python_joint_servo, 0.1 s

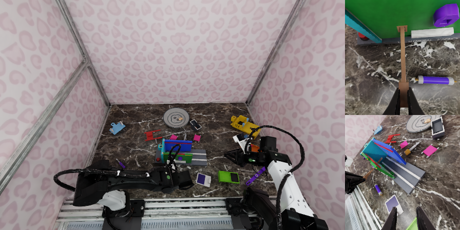R joints -17 51 36 -53 -55 -31, 206 -224 162, 43 72 -55, 56 -69 -46, 24. L joints -78 81 46 -44 -29 -69, 134 74 72, 50 -4 -87, -10 -100 -1, 12. Camera -140 64 874, 66 -1 -75, -2 -100 0
right.servo_j([-0.297, 0.889, 0.634, -0.923, -0.953, -0.539])
right.gripper.move(0.024)
left.servo_j([-1.359, 1.413, 0.797, -0.769, -0.508, -1.198])
left.gripper.move(0.012)

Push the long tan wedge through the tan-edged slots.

left.servo_j([-1.312, 1.434, 0.805, -0.716, -0.494, -1.134])
left.gripper.move(0.000)
